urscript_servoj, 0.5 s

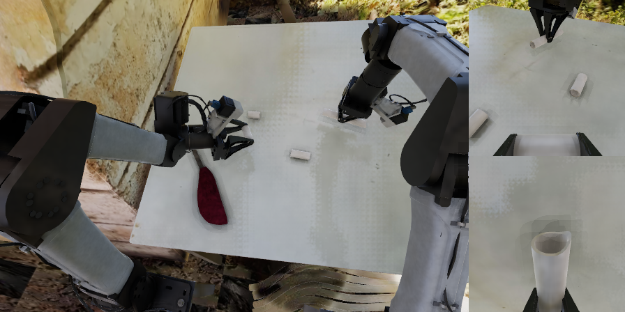R joints 4 141 126 -72 -8 110, 487 -175 38, 4 15 -99, -96 28 0, 18. L joints -3 106 41 28 56 32, 376 68 76, 39 -86 -34, -91 -42 2, 49. Camera 59 -5 550, 46 17 -87, 18 -98 -9
servoj([0.0622, 2.4666, 2.1948, -1.2503, -0.1462, 1.9201]) # right
rq_move(206) # right
servoj([-0.0562, 1.8539, 0.7187, 0.4832, 0.9813, 0.5524]) # left
rq_move(120) # left

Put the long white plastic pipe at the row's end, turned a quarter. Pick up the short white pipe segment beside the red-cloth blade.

servoj([0.0624, 2.4854, 2.1656, -1.1960, -0.1297, 1.9872]) # right
rq_move(255) # right
servoj([-0.0562, 1.8539, 0.7288, 0.4793, 0.9813, 0.5524]) # left
rq_move(240) # left
